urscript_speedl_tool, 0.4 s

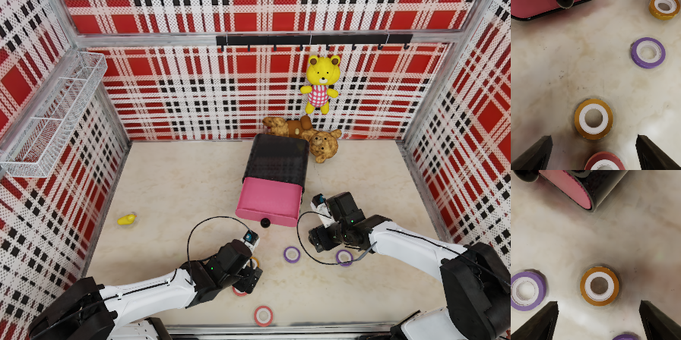R 203 832 432, -23 87 43, 89 0 47, 75. L -29 834 335, 36 77 52, 82 0 -57, 76. Camera 896, 0 77 63, 100 0 0

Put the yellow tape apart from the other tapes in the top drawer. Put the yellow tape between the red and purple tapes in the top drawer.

speedl(in_tool([-0.014, 0.005, 0.093, 0.00, 0.05, -0.01]), a=5) # right
rq_move(32) # right
speedl(in_tool([-0.023, 0.000, 0.100, -0.01, 0.04, -0.01]), a=5) # left
rq_move(33) # left
